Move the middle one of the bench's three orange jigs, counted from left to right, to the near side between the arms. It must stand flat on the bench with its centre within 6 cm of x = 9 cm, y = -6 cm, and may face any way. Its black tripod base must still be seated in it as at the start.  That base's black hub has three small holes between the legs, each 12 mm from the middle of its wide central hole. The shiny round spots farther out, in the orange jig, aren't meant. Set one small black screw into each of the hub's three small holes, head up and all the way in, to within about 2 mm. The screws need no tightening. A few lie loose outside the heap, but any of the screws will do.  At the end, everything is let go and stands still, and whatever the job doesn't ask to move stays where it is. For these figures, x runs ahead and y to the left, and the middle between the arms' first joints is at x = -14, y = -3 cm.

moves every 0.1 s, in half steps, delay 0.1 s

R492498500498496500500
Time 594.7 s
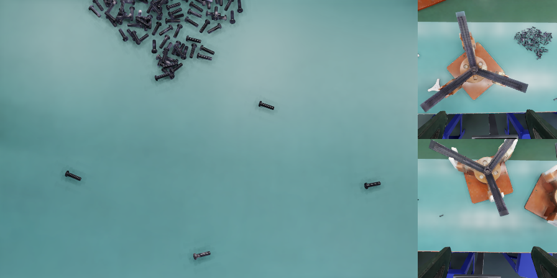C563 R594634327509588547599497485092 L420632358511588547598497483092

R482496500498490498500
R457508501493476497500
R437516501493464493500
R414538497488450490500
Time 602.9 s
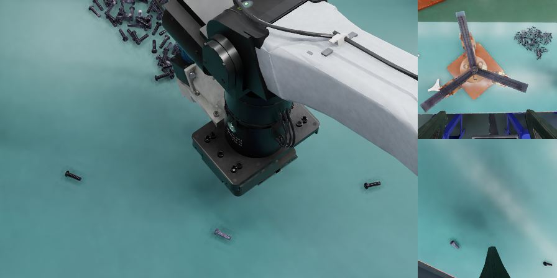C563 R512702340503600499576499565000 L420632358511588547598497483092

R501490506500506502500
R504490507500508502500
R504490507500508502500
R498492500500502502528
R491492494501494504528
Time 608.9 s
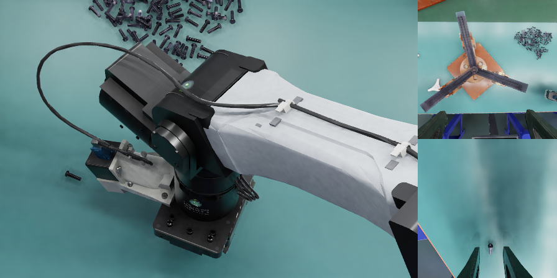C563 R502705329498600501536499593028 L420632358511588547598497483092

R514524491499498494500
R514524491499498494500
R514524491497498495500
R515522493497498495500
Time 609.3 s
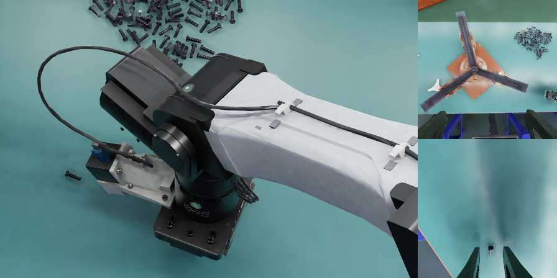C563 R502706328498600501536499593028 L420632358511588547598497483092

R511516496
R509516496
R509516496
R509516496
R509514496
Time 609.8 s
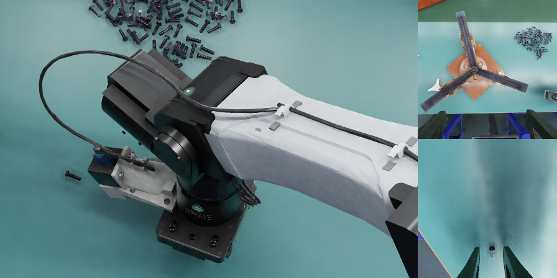C563 R502706328499600501536500593028 L420632358511588547598497483092

R508512498
R506510499
R502508502
R502506500
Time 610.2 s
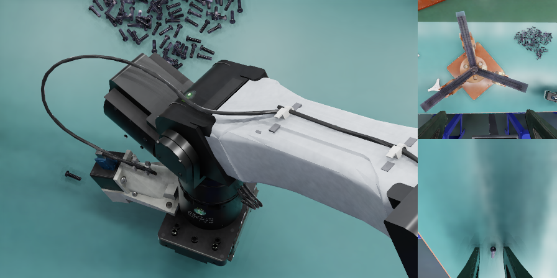C563 R503707327499600500535500594028 L420632358511588547598497483092

R502506500
R502504502
hold
hold
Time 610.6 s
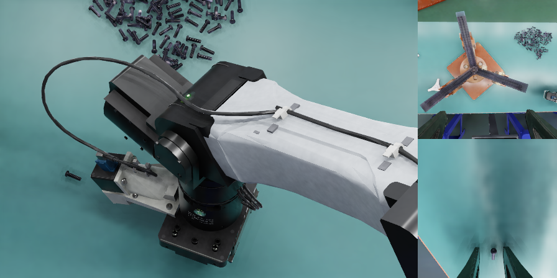C563 R503708327500600500535500594028 L420632358511588547598497483092

hold
hold
R500500500502500500472
R500500500502500500472
R500500500500502500493
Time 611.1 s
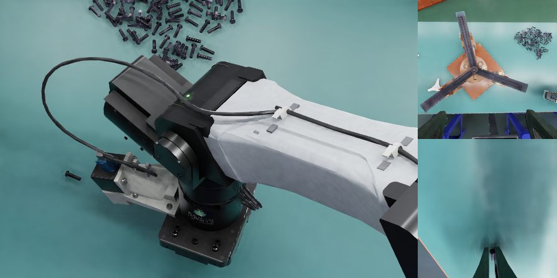C563 R503708327500600500535500594006 L420632358511588547598497483092

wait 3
R502484500
R502468500
R504458509500514502497
R501450524505526503497
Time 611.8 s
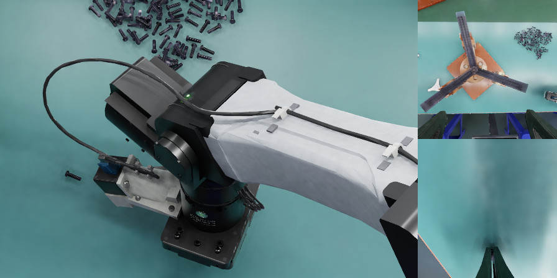C563 R504708326502600498535501593005 L420632358511588547598497483092

R506446548507556507497
R519448565509584506497
R532454579509612506497
R539460584509628504497
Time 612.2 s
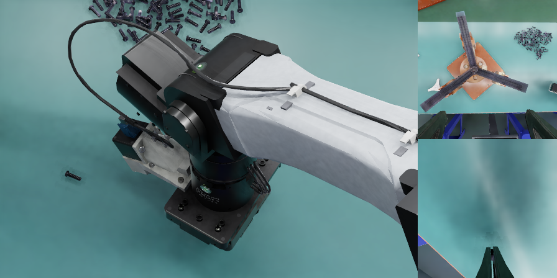C563 R507703331503600498559500581005 L420632358511588547598497483092

R541468583507638503497
R543478583505642503497
R545486583504644501497
R545486581504646501497
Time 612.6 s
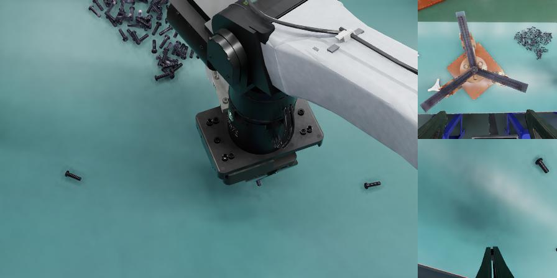C563 R513700343502600499596499527005 L420632358511588547598497483092

R543486583504646501497
R545486583504646501497
R548490584504648501497
R547492582504648501497
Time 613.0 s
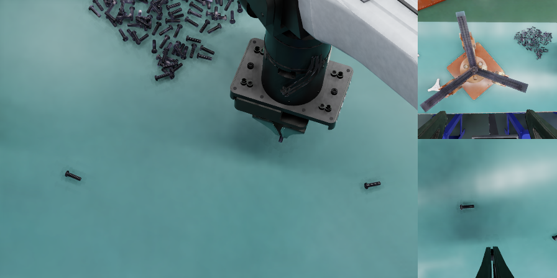C563 R520700356502600498590497457005 L420632358511588547598497483092

R545496579504642501497
R544498575504638501497
R537502564504620501497
R534504556504606501497
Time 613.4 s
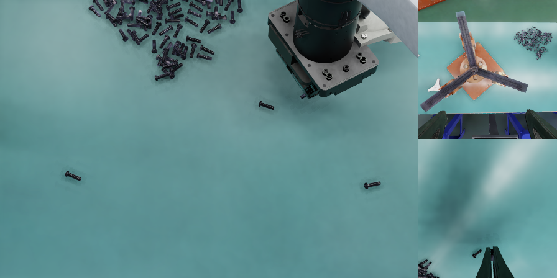C563 R527702370502600497542497409005 L420632358511588547598497483092

R522506540504578501497
R514510530504558501497
R508508521502536502497
R505508515502522502497
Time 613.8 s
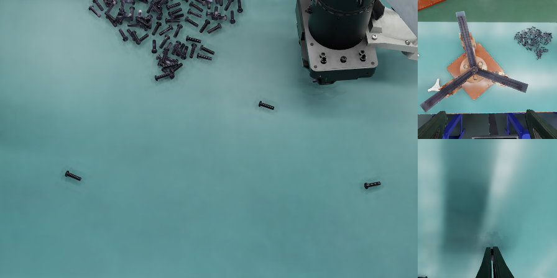C563 R531705375502600496506496400005 L420632358511588547598497483092

R505500515504512501497
R505494515504508501497
R506494511502506502497
R506494511504506501497
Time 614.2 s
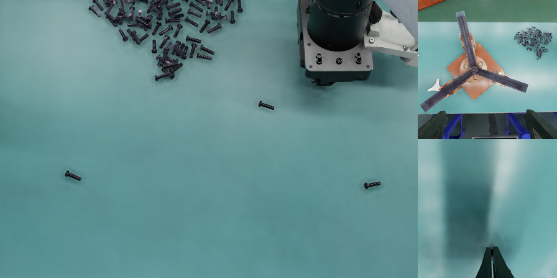C563 R531706375502600496501496400005 L420632358511588547598497483092

R506494511504506501497
R506494511502506502497
R507494507
R504494507
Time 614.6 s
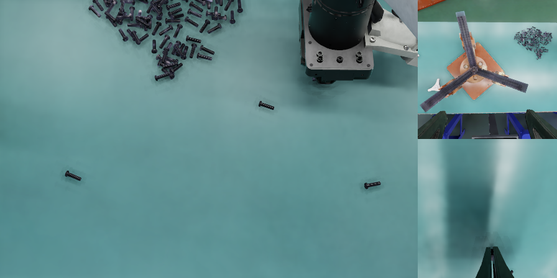C563 R532706376501600497499497400005 L420632358511588547598497483092

R499496506
R496496503
R496498503
hold
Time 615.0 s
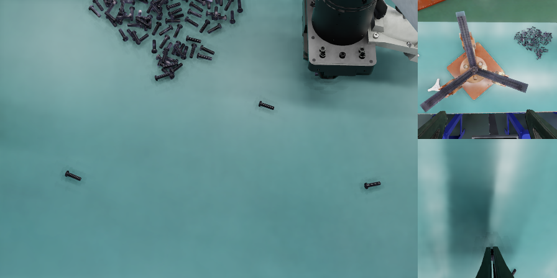C563 R532705377501600498498498400005 L420632358511588547598497483092

hold
hold
hold
hold
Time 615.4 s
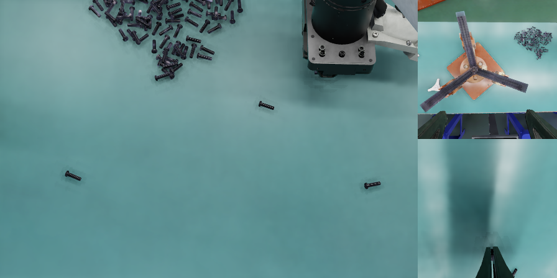C563 R532705378501600498498498400005 L420632358511588547598497483092

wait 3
R500502498
R497506496500498500497
R499508496
R501510494
R501514494
R500514492
R500516490
R502518489
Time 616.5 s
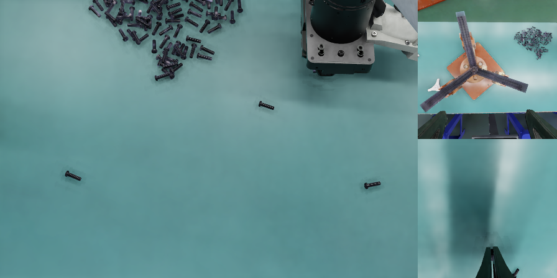C563 R532705378500600499498499400005 L420632358511588547598497483092

R502516489
R502518487
R502516487496498499525
R502514487496498499525
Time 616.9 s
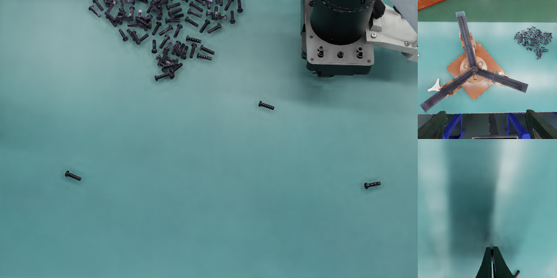C563 R532706378500600499498499400008 L420632358511588547598497483092

R502512489498498498516
R502512489
R500506492
hold
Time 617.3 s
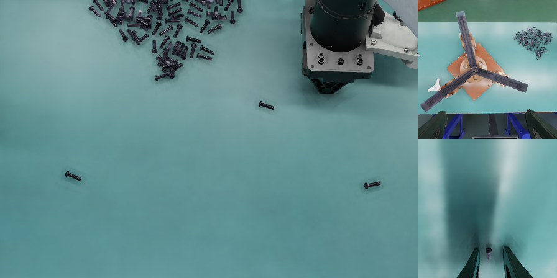C563 R532708377501600498498498400028 L420632358511588547598497483092

R500484498
R501470496
R503456485502494500500
R505444473504492501500
R512436436506484501500
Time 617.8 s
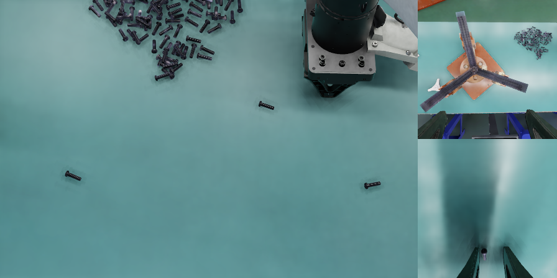C563 R533708375501600495498495400028 L420632358511588547598497483092

R518430407509476502500
R519436392511472504500
R516446387511468504500
R513470402509470502500
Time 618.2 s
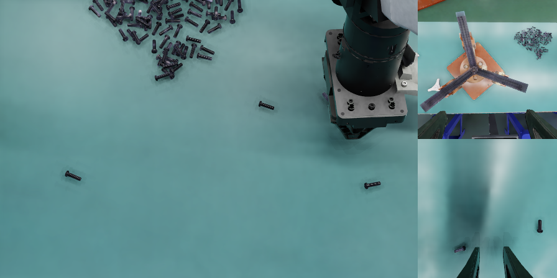C563 R537703358502600495507494400028 L420632358511588547598497483092

R510488418506474501500
R505502452506480501500
R501508473506486501500
R496504493507490503500
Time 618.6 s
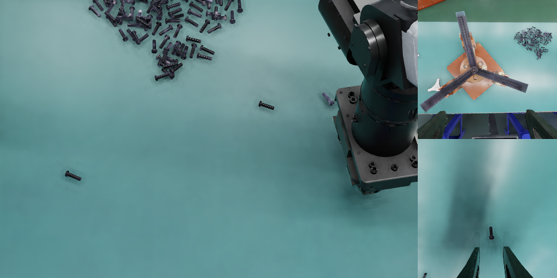C563 R539704345502600495518494402028 L420632358511588547598497483092

R498496498507494503500
R495488503507494503500
R495484503507496503500
R495482503507496503500
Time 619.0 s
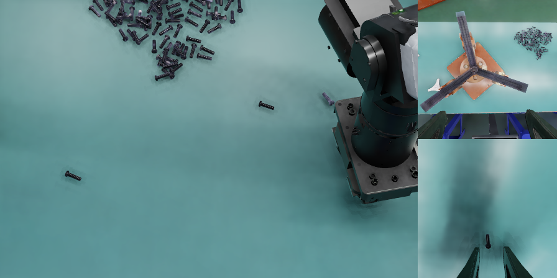C563 R539707344502600495520495402028 L420632358511588547598497483092

R495482503507496503500
R495482503507496503500
R495482503507496503500
R495482503506498501500
R495486503
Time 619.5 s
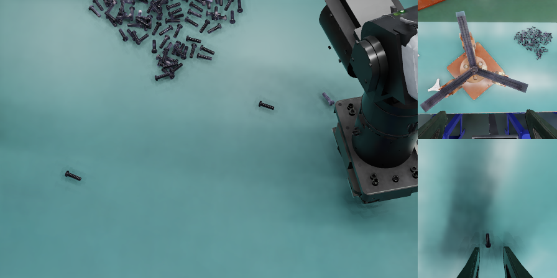C563 R539706344501600496521496402028 L420632358511588547598497483092

R498492500
hold
hold
hold
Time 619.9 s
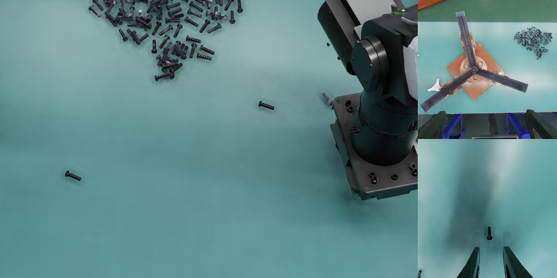C563 R538705344501600498521498402028 L420632358511588547598497483092

hold
R504506501
R509510502
R509512504
R511512504
R509512502
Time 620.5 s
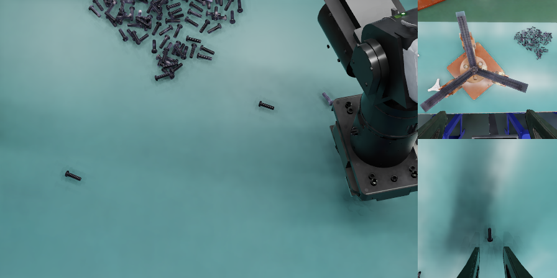C563 R538705344500600498521498402028 L420632358511588547598497483092

R508514500
R508514500
R508514500
R508514498
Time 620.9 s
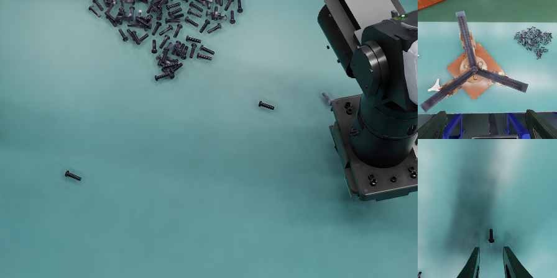C563 R538706344500600499522499402028 L420632358511588547598497483092

R508516498
R508516498
R508516500
R508516498
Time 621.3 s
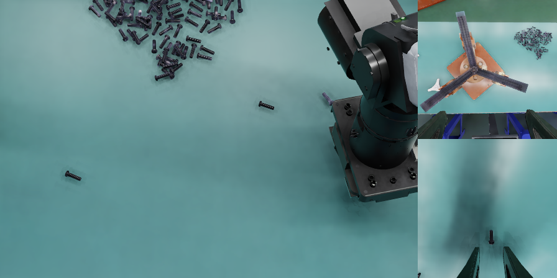C563 R538706344500600499522499402028 L420632358511588547598497483092

R508516498
R508516498
R508516498
R508516498
R508514498
R508514498
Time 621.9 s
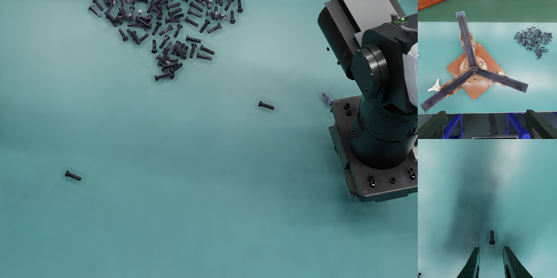C563 R538706345500600500522500402028 L420632358511588547598497483092

R506512499
R506508499
R504502501
R504502501
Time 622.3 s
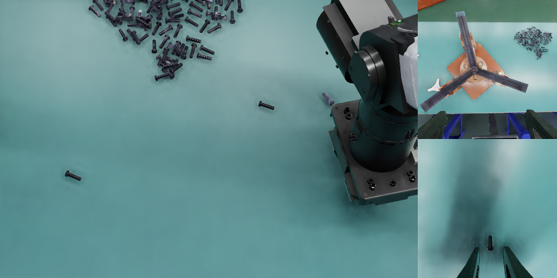C563 R539708344501600498522498402028 L420632358511588547598497483092

hold
R506500501
R511500502
R513500503
R515500503
R515500503
R508500500
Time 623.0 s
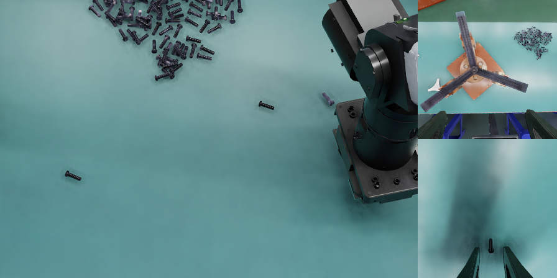C563 R540708345501600498522498402028 L420632358511588547598497483092

R504500499500500500472
R504500499500500500472
R504500497498500500492
hold
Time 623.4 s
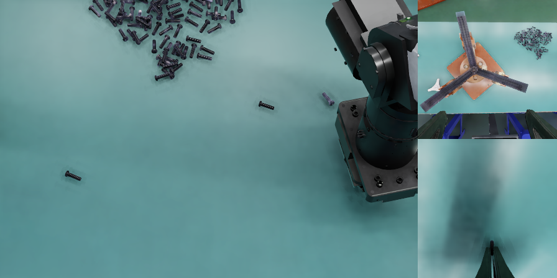C563 R540708345501600498522498402005 L420632358511588547598497483092

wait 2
R500486498
R498470498
R499462504502490500497
R494454522507480503497
R495450544511452506497
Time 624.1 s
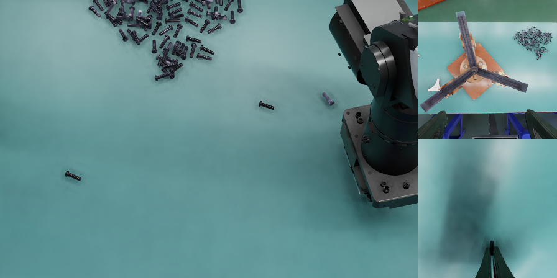C563 R542708342503600493524493403005 L420632358511588547598497483092

R499450555511428506497
R505460562511398506497
R509474565507376505497
R513490565505360503497
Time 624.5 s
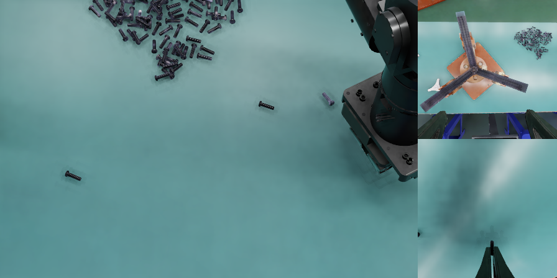C563 R543702348501600497555497416005 L420632358511588547598497483092

R515496564503352504497
R515496564505348503497
R512494567505346503497
R511496563505354503497
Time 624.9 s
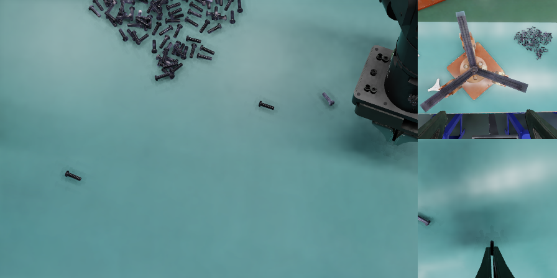C563 R548703355501600498595498470005 L420632358511588547598497483092

R508498560505362503497
R506498550505382503497
R503496544505398503497
R497496535505424503497
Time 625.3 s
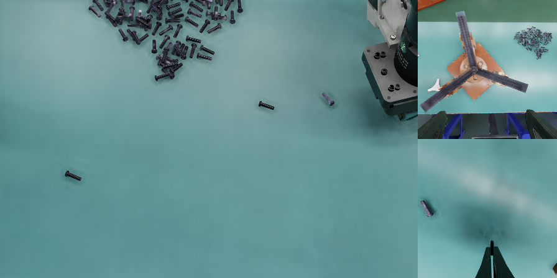C563 R553705362501600498595499532005 L420632358511588547598497483092

R494498530505444503497
R492502522503466504497
R489502518505480503497
R489498517505490503497
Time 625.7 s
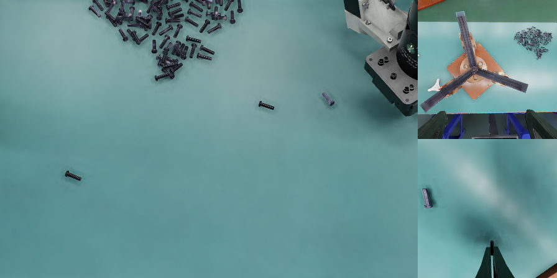C563 R554706363502600498583500556005 L420632358511588547598497483092

R489494515505494503497
R489494515505496503497
R489494515
R488494513
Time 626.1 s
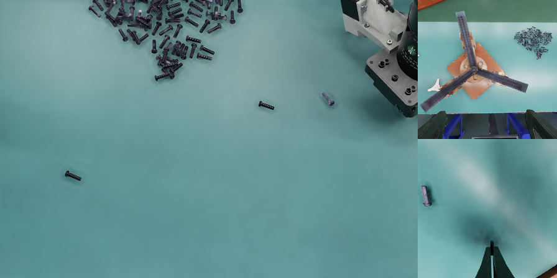C563 R555706363502600498581500559005 L420632358511588547598497483092

R488494513
R488494513
R488494511
R489496508
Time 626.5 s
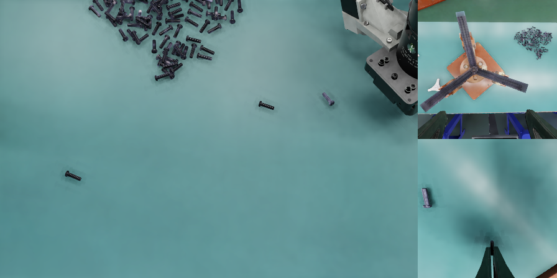C563 R554706364502600499581499559005 L420632358511588547598497483092

R493500504
R494500501
R496500501
hold
hold
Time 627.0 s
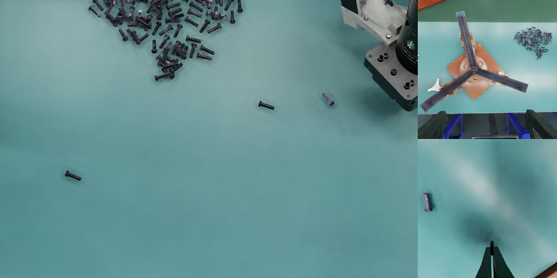C563 R554706365501600500581499559005 L420632358511588547598497483092

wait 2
R498504498
R498506498
R498508498
R499510496
R499512496
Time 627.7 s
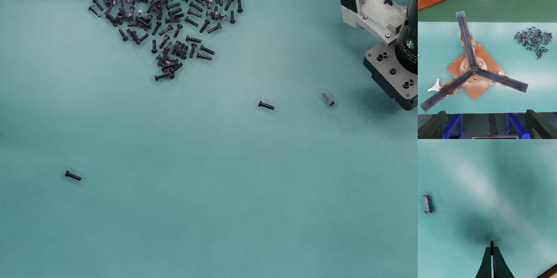C563 R554706366501600501581499559005 L420632358511588547598497483092

R501512494
R500514492
R500512490
R500512490
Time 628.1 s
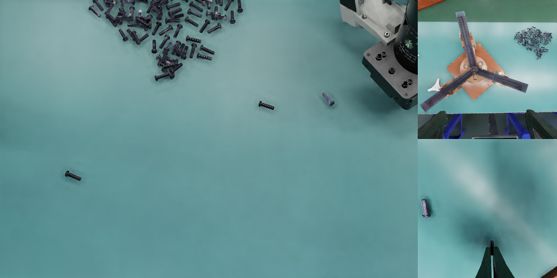C563 R554707367501600502581498559005 L420632358511588547598497483092

R502512487
R502512487494500501514
R502512487494500501511
R502512487494500499506
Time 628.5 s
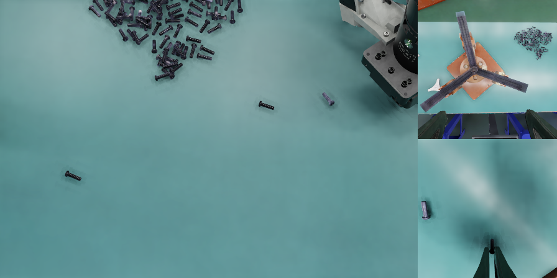C563 R554707367500600502581499559012 L420632358511588547598497483092

R502508487
R502506489
R502506489
R503504493
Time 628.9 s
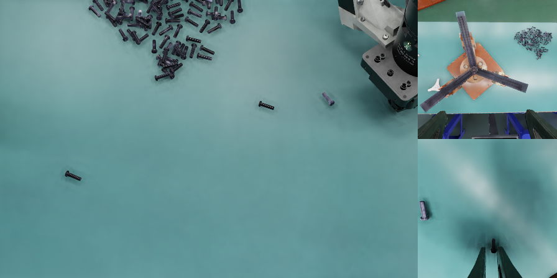C563 R554708366500600501581499559015 L420632358511588547598497483092

R501488496
R502470498
R489458504502496500514
R475448517509490502514
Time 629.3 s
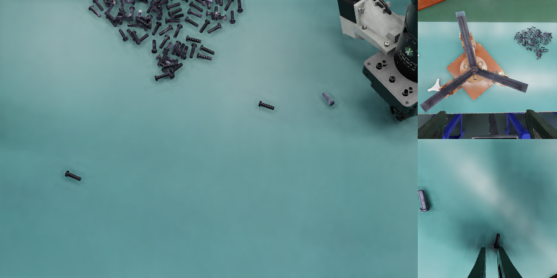C563 R554708363501600496581502559018 L420632358511588547598497483092

R440442526513476503507
R411444524511464504500
R378452525511450504500
R364466522509442504500
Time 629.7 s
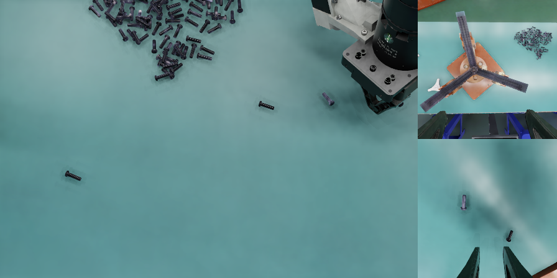C563 R545701364501600497573501568028 L420632358511588547598497483092

R369486516507444503500
R381494516507446503500
R406500517507456503500
R424504517507464503500
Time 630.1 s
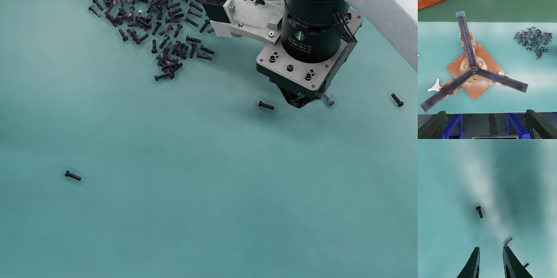C563 R525700365501600498549501587028 L420632358511588547598497483092

R452510514505476503500
R470514512505484503500
R484510511505492503500
R488506511505496503500
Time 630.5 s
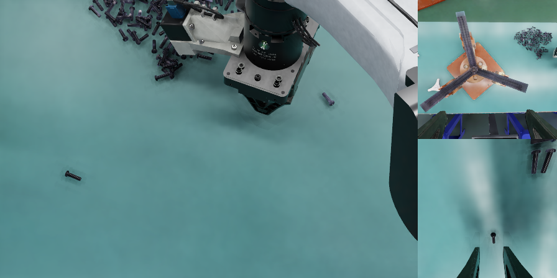C563 R518704366502600497538502592028 L420632358511588547598497483092

R490500510505498503500
R491500506
R491500506
R491500506
R491500506
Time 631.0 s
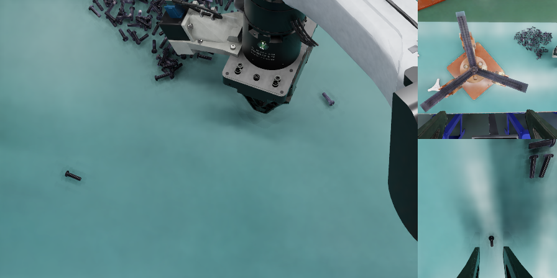C563 R518704366501600498538501593028 L420632358511588547598497483092

R491498506
R491496506
R493496504
R495496503
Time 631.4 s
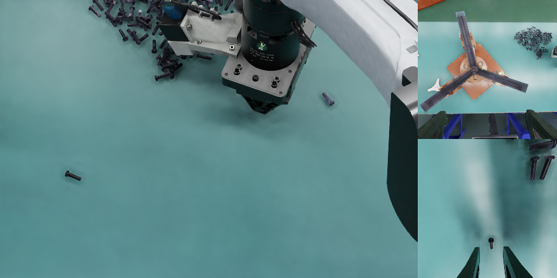C563 R518705367501600498537501593028 L420632358511588547598497483092

R496496503
R496496503
R498496502
R498496502
R498496502
R498496502
hold
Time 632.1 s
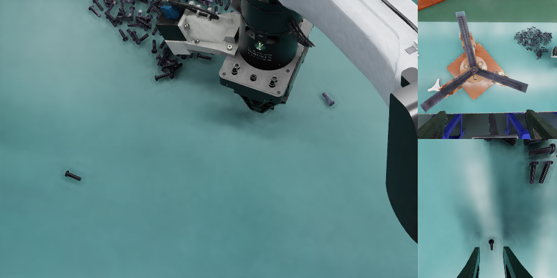C563 R517705367500600499537501593028 L420632358511588547598497483092

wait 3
R500504498500496500500
R498510498500492500500
R498512498500490500500
R501516494498490498500
